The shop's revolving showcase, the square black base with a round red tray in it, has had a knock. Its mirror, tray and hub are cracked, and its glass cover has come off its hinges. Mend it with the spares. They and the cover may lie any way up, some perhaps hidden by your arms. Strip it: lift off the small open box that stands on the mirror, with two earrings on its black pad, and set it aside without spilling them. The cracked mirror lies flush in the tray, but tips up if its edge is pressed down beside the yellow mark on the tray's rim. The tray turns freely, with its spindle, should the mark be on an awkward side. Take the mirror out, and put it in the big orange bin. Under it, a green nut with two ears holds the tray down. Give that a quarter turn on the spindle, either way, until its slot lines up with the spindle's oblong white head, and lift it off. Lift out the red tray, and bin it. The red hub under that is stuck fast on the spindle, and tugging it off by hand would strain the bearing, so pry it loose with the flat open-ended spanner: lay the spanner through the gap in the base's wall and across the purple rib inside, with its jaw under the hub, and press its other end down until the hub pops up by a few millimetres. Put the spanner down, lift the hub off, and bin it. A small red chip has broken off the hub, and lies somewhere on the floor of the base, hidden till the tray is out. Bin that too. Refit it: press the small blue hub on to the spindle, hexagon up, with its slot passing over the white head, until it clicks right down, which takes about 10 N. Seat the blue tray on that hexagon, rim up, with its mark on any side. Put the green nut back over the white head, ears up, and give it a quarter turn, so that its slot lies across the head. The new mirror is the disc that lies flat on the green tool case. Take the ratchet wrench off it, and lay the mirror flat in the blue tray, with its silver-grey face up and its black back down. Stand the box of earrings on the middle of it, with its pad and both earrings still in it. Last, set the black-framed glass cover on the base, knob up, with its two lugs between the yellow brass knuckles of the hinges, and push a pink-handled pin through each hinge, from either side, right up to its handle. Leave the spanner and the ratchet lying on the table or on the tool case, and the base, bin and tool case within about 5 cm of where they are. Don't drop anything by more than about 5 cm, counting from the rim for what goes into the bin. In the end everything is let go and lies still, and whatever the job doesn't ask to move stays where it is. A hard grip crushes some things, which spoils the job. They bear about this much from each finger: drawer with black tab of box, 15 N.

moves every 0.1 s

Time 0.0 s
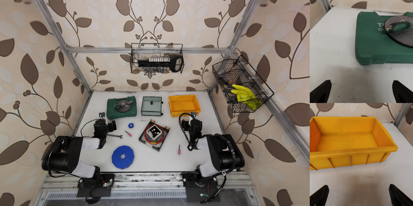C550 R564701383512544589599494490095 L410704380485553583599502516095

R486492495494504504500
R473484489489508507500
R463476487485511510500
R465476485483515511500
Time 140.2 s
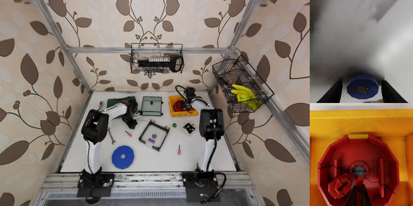C550 R559705416498587549600500505009 L452718378499600499565500424061

hold
hold
hold
hold
hold
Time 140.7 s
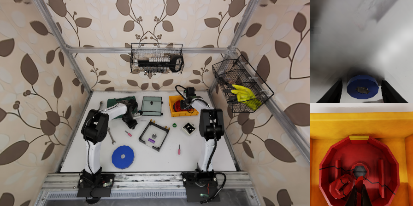C550 R558705417498587549600500505009 L452718378499600499565500424061

R500501499500500500524 L500500500500500500491
R500500499500500500524 L500500500500500500491
R500500499500500500516 L500500500500500500482
L500500500500500500482
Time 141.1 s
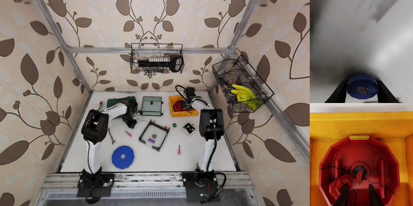C550 R558705417498587549600500505032 L452718378499600499566500424046

L500500500500500500482
L500500500500500500482
L500500500500500500491
L500500500500500500491
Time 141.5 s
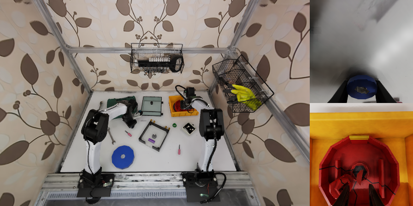C550 R558705417498587549600500505032 L452718378499600499566500424041

L500500500500500500491
hold
R500487499
R500474499
R500462498
R500451500
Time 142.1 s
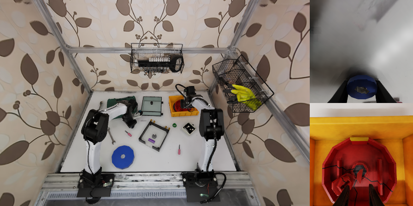C550 R558703417498588548600500505032 L452718378499600499566500424041

R489457502504502507500 L500488500
R479466503506504515505 L500477499
R470475503507505521509 L500466499
R465480505508506525507 L502455503
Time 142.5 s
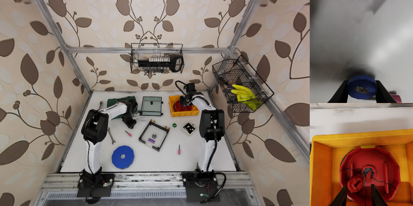C550 R554695419491586551600508504038 L451716376497600495565498424041

R464480506509506527507 L509456502506501491490
R463478507509506529505 L515462497508502484490
R463473507510505530507 L520470492508503478490
R462469507510505530505 L526477492509504474490
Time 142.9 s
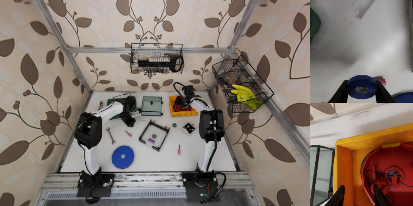C550 R543696419473579554595533499046 L453706374506600499565496424041

R462467504509503531507 L530480496510505472490
R462465502508502531505 L531479499511506471490
R462465498507500531508 L533475501513506470490
R463465496505499531505 L534473502514506469490
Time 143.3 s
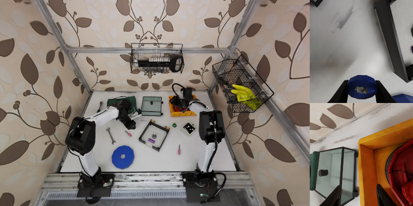C550 R531693418452566558580560497057 L460704368531595504560484422041

R463464492504497531508 L534471502514506469490
R464463489504496531505 L534470502514506469490
R465463484503495530507 L534469503515506468490
R466461481502493530500 L533468502515506468490
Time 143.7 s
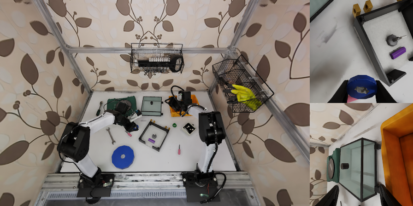C550 R521690413435552555561579497066 L466701365553585509552476418041

R467461478501491529500 L533467502515506468490
R468461475500490529500 L533464502515505467490
R470463470499488527500 L533463502515505467490
R471464466498487526500 L533461501515505467490
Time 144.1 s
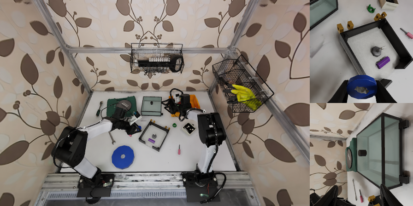C550 R512686405419536546539592495067 L473699362572568513544470415041

R473464462497485525500 L533459501516506467490
R476465459496484524500 L532457500516506467490
R479468456496482522500 L532455499517506467490
R482470453495482520500 L532454497517507467490
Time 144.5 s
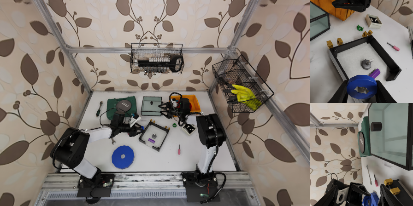C550 R506683395409523533521597491067 L479696360585551516537466413041

R487473464498485515500 L526457500516506473490
R489475462498485513500 L523460500515506475490
R491476460498484512500 L522464497514506475490
R493480462498486510500 L519469495512506478490
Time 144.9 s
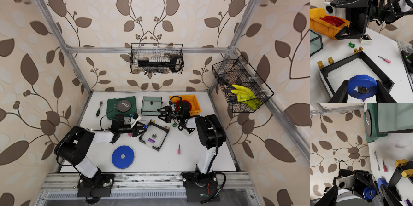C550 R502681382402511517508598484067 L486689359594528518527467410041

R494483459497484509500 L519469493512506478490
R496484459497484508500 L518466494513505478490
R497486459497484507500 L517466493514505478490
R498487463498486505500 L512471493512504483490
